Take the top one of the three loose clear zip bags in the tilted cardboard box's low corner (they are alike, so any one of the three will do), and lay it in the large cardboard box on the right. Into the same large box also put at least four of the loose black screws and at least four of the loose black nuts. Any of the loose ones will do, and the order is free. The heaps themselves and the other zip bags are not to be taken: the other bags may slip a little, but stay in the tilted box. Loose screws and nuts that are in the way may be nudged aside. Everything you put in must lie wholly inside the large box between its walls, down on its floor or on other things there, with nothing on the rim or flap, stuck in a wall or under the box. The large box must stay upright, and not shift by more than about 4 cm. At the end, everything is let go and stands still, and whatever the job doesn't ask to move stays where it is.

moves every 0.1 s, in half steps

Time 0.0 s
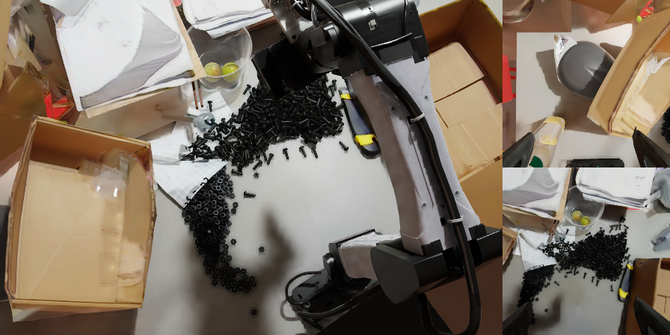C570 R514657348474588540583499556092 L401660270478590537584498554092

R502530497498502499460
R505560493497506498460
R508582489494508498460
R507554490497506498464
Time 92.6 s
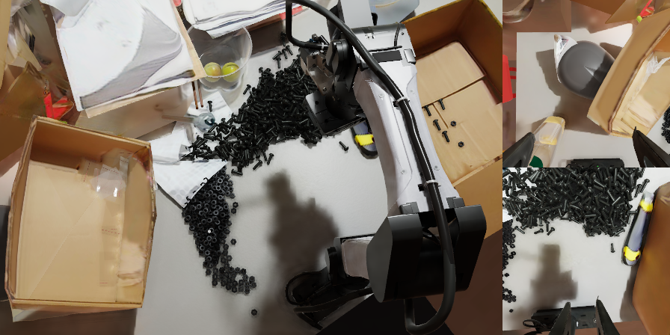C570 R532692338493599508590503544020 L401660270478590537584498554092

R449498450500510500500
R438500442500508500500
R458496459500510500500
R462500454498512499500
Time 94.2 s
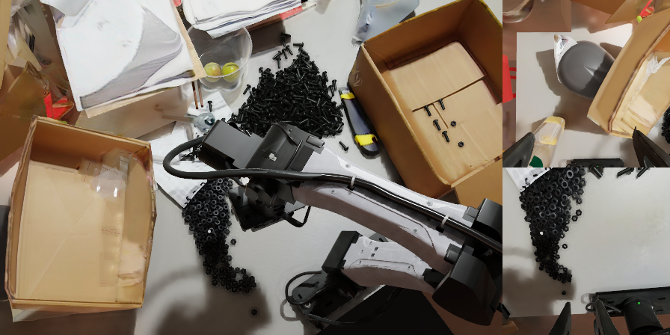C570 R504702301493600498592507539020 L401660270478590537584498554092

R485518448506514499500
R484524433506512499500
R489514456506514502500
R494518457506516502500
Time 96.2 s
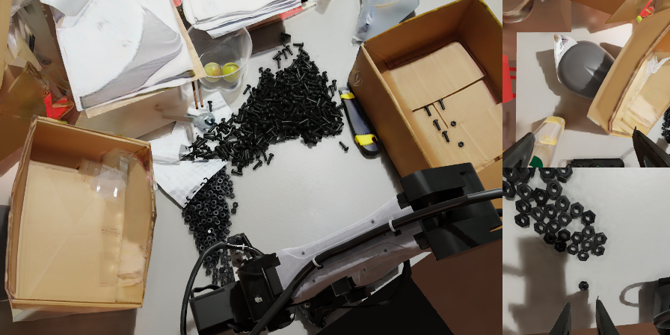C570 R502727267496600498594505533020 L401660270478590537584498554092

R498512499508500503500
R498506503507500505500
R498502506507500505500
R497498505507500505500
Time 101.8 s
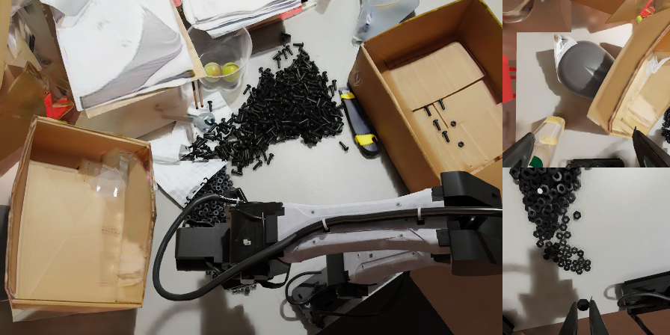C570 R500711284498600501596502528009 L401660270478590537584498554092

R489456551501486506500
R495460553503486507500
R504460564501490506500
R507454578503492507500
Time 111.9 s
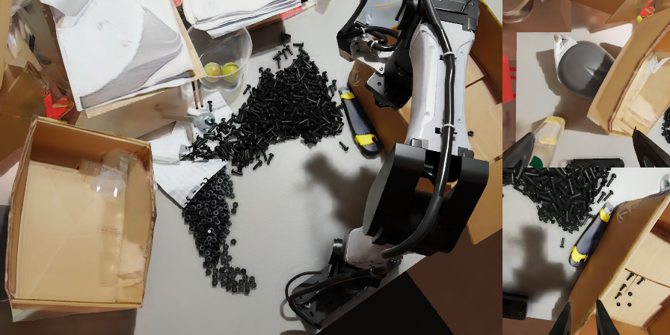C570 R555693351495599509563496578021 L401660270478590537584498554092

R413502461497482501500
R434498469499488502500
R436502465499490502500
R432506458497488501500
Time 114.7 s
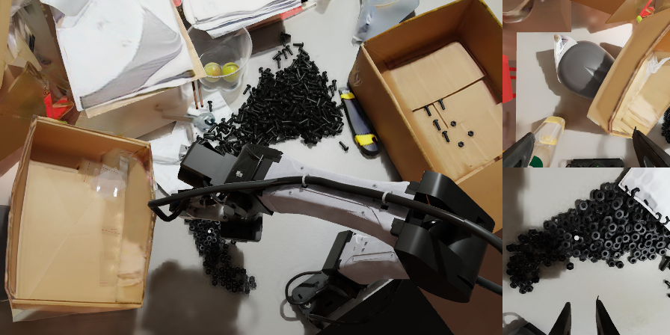C570 R495718303490599500507501600021 L401660270478590537584498554092

R499540480503508495500
R503534482503506495500
R503528485503506495500
R504524488503504495500
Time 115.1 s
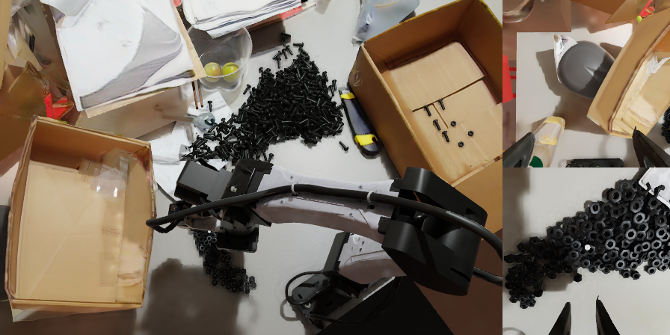C570 R494724300490600500508501600021 L401660270478590537584498554092

R504522491503504495500
R503520492503504495500
R503518492
R504518491
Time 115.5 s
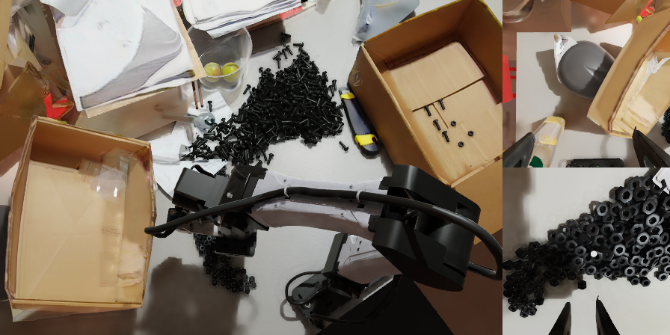C570 R493726299491600500509501600021 L401660270478590537584498554092

R505514493
R506510495
R506506499
R506506499
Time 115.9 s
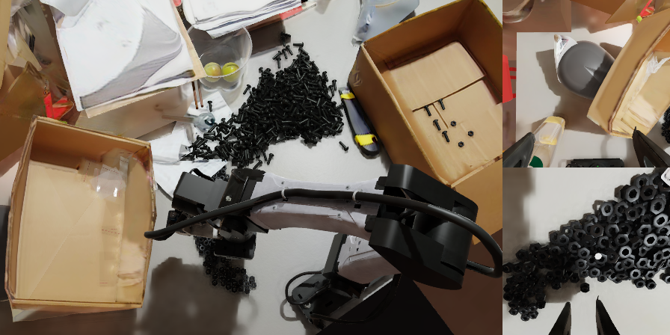C570 R493727298491600500509501600021 L401660270478590537584498554092

R506506499
R506506499
R504504501
hold
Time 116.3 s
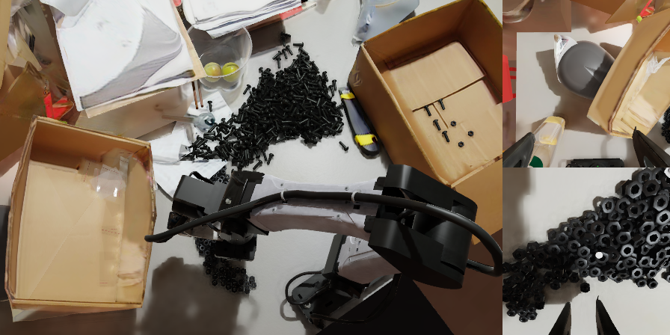C570 R493728298492600501510500600021 L401660270478590537584498554092

hold
hold
hold
hold
R501508498
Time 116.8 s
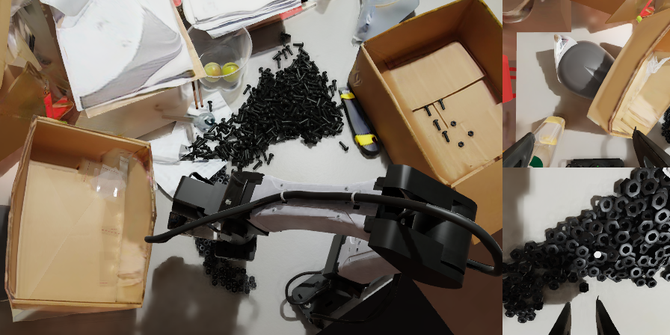C570 R494728298492600502510499599021 L401660270478590537584498554092

R501514498498498496500
R503518499497498493500
R500512500499500494500
R499510502498500496500
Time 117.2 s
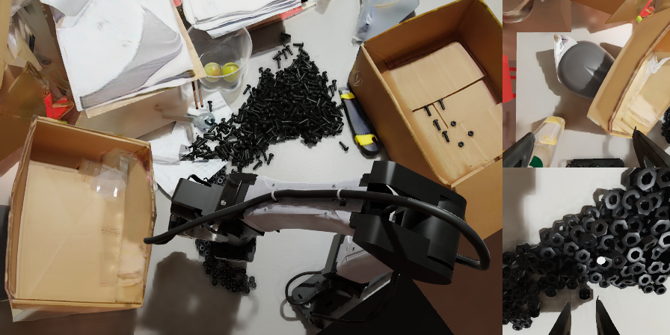C570 R494731298496600501510500599021 L401660270478590537584498554092

R497512501
R496514502498500496500
R499508502
hold
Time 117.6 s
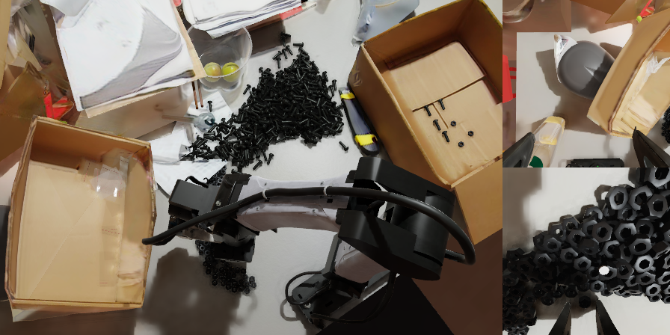C570 R494733298498600500510500599021 L401660270478590537584498554092

hold
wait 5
R497500501500500500495
R497500501500500500495
R497498501500500500492
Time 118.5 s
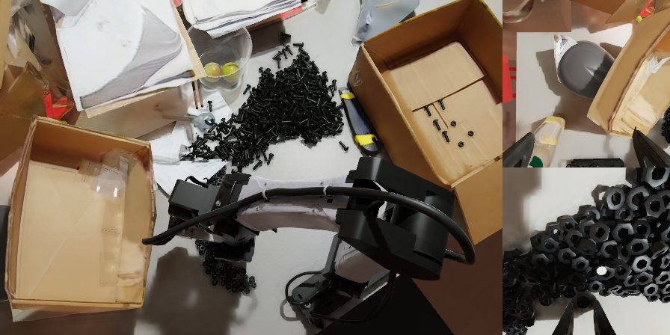C570 R494733298498600501510499599015 L401660270478590537584498554092

R497498498499500502493
R497500498499500502494
R498500499499500502495
R498498499499500502495
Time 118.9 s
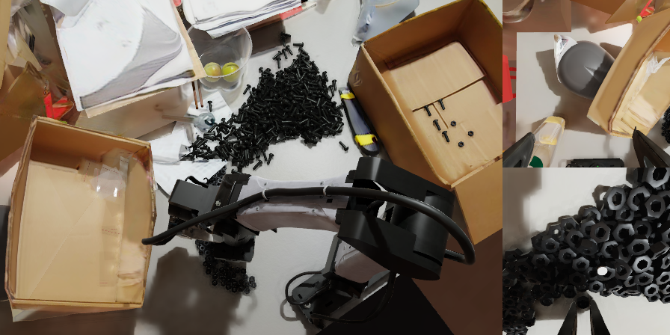C570 R494733298498600501510499599010 L401660270478590537584498554091

R497498501500500500495
R497498501500500500506
hold
hold
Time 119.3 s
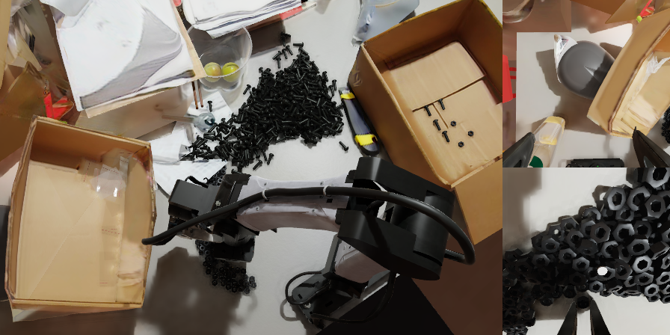C570 R494733298498600501510499599010 L401660270478590537584498554092

hold
R493490503501500506500
R488482504503500509500
R500440522503500509500
R513400541503500509500
R524384570504508512500
R532392588504516512500
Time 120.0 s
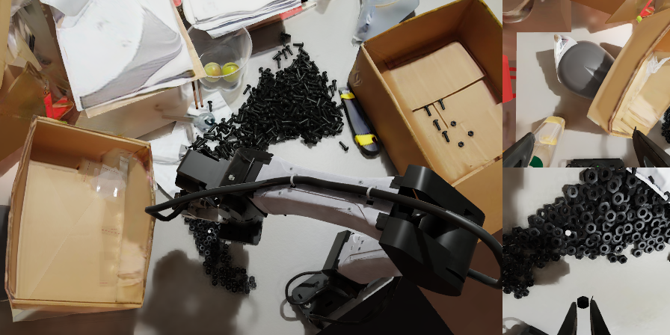C570 R498719305497600502517499599010 L401660270478590537584498554092

R542418580503516509500
R541436570503514507500
R543444561503512507500
R530458545503506507500
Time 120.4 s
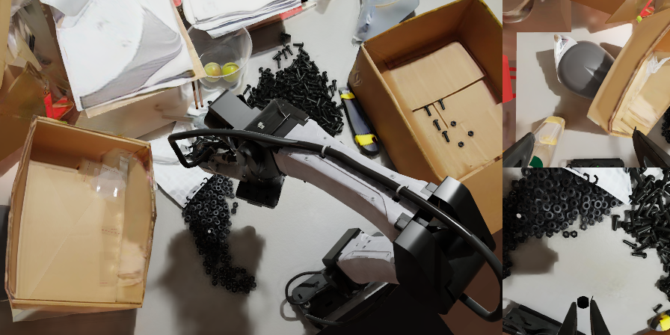C570 R506709317496600503530499595010 L401660270478590537584498554092

R532462544503506507500
R543460547501510506500
R552456555504514505500
R536466542504508505500
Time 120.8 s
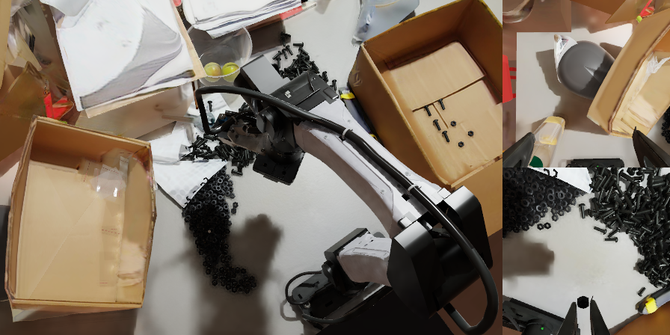C570 R513704325495600504539498592010 L401660270478590537584498554092

R540470540502508504500
R551472543501512503500
R561468552501516503500
R544474538501508503500
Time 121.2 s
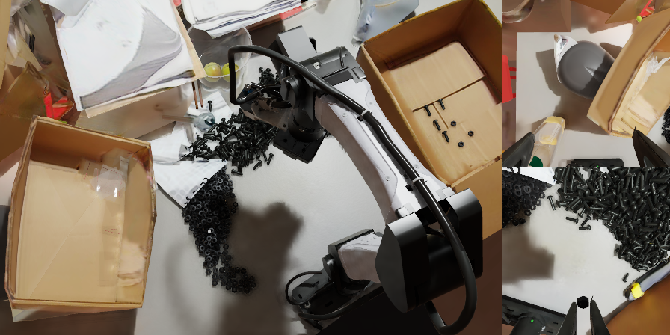C570 R521700333495600505549498587010 L401660270478590537584498554092

R545476536502508504500
R554476538502510504500
R567472547502516504500
R549478534501510503500
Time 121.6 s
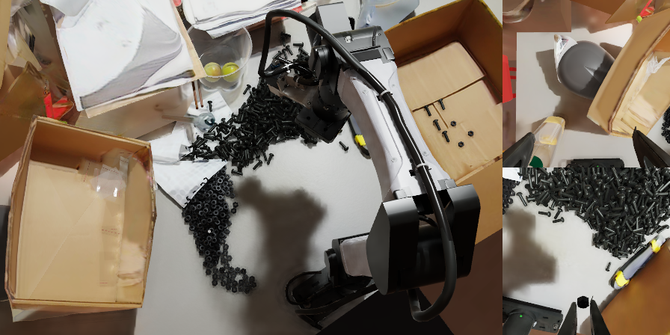C570 R531697340495600507558497582010 L401660270478590537584498554092

R550480530502508501500
R559480531502510501500
R573478539503516502500
R555482529502510501500
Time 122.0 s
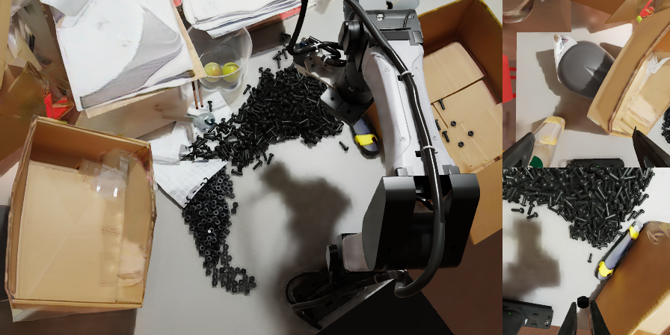C570 R541695346496600508565496576010 L401660270478590537584498554092

R555484526501510503500
R564486527501512503500
R578486532503518502500
R557488523502512501500
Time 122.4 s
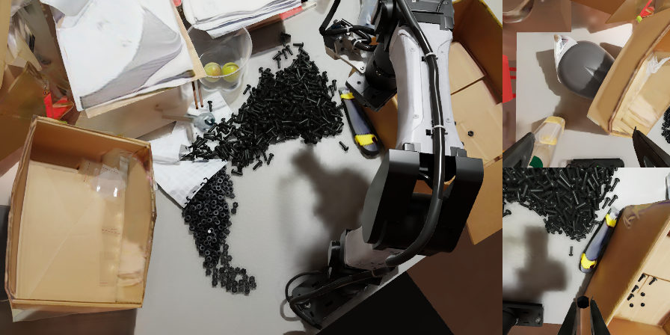C570 R551694352497600508573496569010 L401660270478590537584498554092

R558488521502512501500
R568490521502514501500
R583492524502518501500
R562494516501512503500
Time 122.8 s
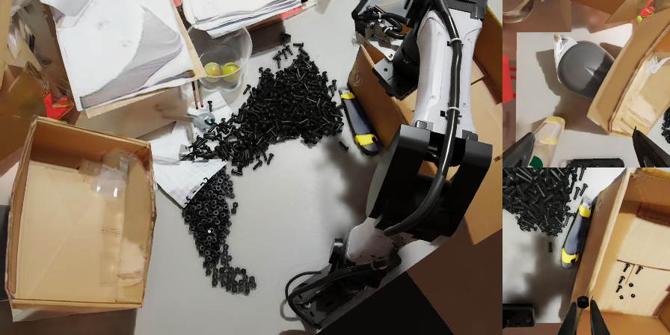C570 R563693356499600509579496561010 L401660270478590537584498554092

R561496513501512503500
R568498511501514503500
R583502514501518503500
R562502509501512503500
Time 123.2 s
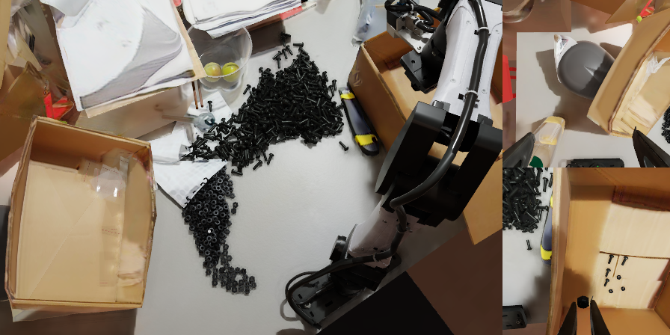C570 R574694359499600509585496552010 L401660270478590537584498554092

R560506508501512503500
R568510508501514503500
R583514507501520503500
R564512503501514503500
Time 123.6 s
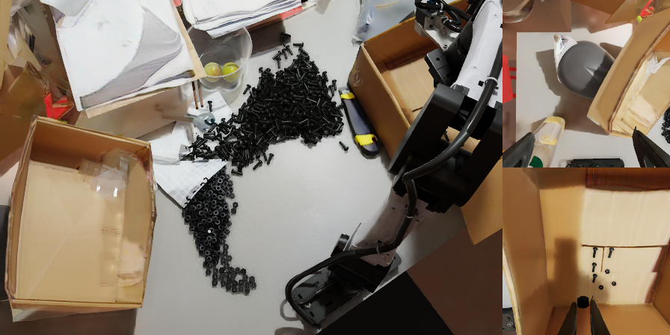C570 R585698360499600507590498544010 L401660270478590537584498554092

R561520503501514503500
R567526505501514503500
R578536503501518503500
R560528501501514503500
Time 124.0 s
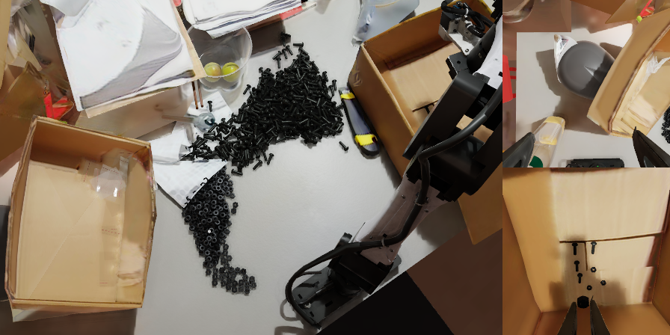C570 R595703360498600505594500535010 L401660270478590537584498554092

R550536501502506501500
R549546503
R551558497501500503500
R536554486497498505500
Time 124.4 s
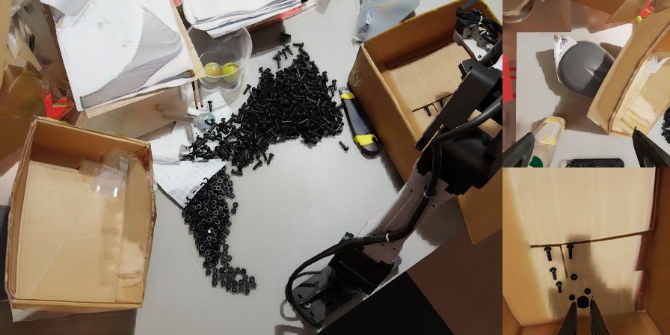C570 R603710362500600507595498532010 L401660270478590537584498554092

R522554486497498505500
R512550486
R507550486497498505500
R505546482495498507500
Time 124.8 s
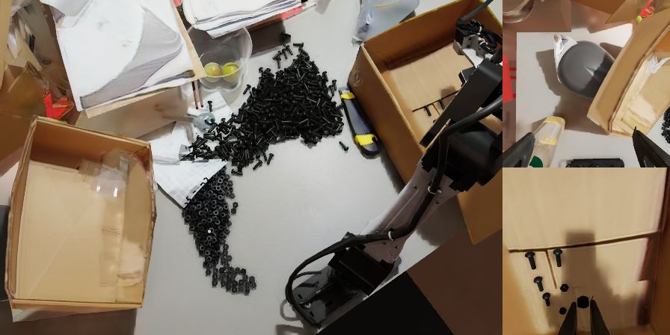C570 R606717362500600507594498533010 L401660270478590537584498554091

R506540485497498505500
R506534485
R506530485
R504528483
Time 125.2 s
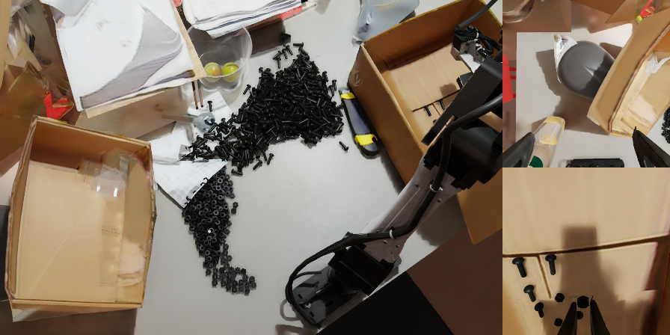C570 R606721362499600506594498534010 L401660270478590537584498554091

R504528483
R504528483
R503524485
R501520484
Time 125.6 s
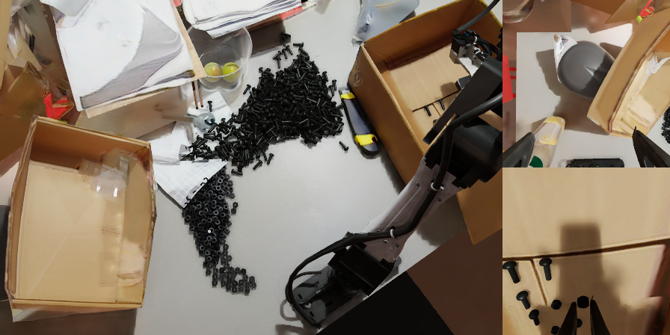C570 R607724362499600506594499534010 L401660270478590537584498554091

R503514485
R503512485
R503512485
R503512485
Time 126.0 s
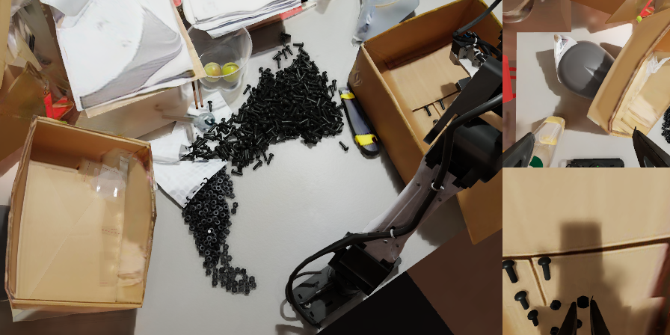C570 R607725361499600506594499534010 L401660270478590537584498554091

R501510488
R499506494
hold
hold
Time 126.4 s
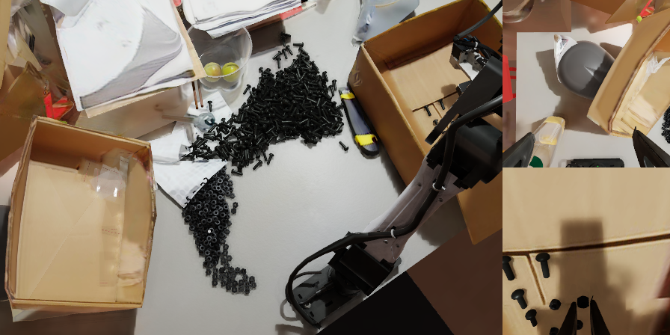C570 R607726360498600505594500534010 L401660270478590537584498554091

hold
hold
R500500500500502500540
R500500500500502500540
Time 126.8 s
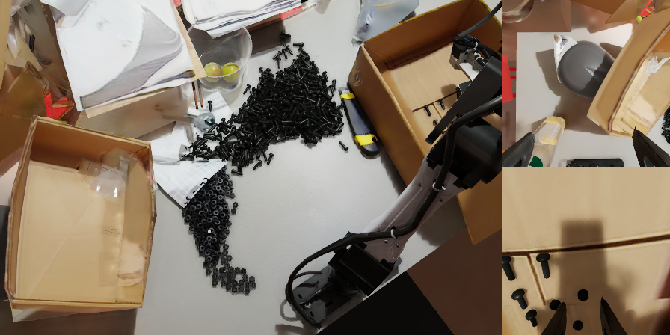C570 R607726360497600505594501534039 L401660270478590537584498554091

R500500500500500500524
R500500500500500500505
hold
hold
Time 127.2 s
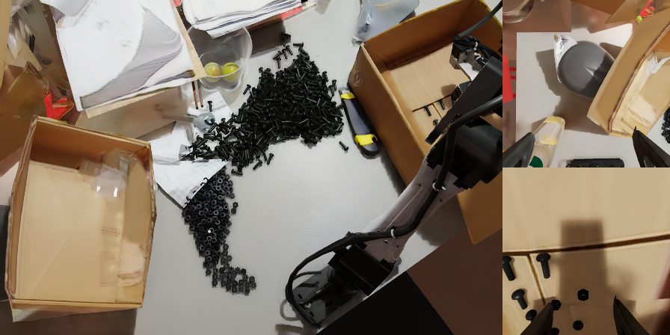C570 R607726360497600505594501534053 L401660270478590537584498554091

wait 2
R492454497
R483408493
R467372492507504500500
R458346500518508495500
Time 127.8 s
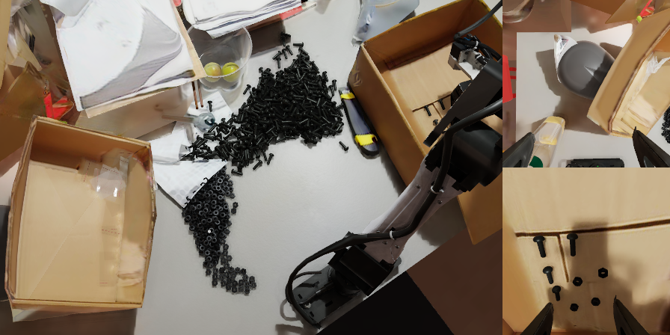C570 R602718355492600500594507533053 L401660270478590537584498554091

R435346496524514497500
R415362492524518500500
R404398487521518505500
R402428480516518509500
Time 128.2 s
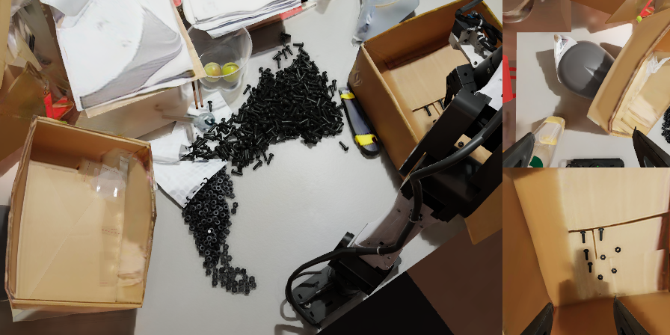C570 R591698353493599512596504526053 L401660270478590537584498554091

R407446477512518511500
R431458484509512508500
R432460482511512508500
R424462479510512510500
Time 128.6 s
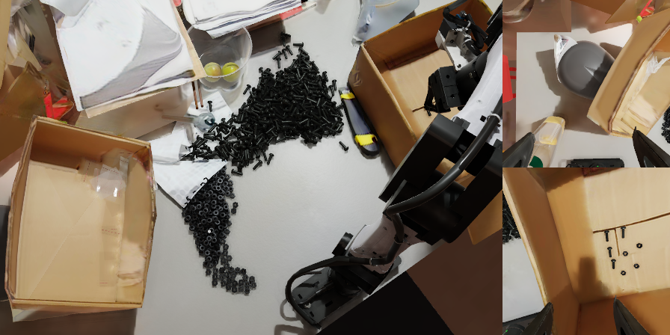C570 R581694349489598516598508520053 L401660270478590537584498554091

R409458473510514510500
R429460483510510507500
R430466478509512508500
R423472474509514511500
